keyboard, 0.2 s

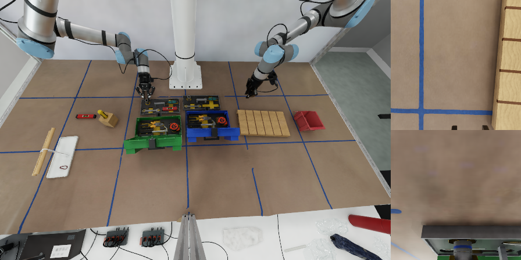R -308 765 584, 7 56 -83, 100 0 8, 23. L 390 683 587, 0 100 0, 6 0 -100, 31. Camera 807, 5 91 42, 100 -5 0

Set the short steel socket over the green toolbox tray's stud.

R> f2 w1 x23
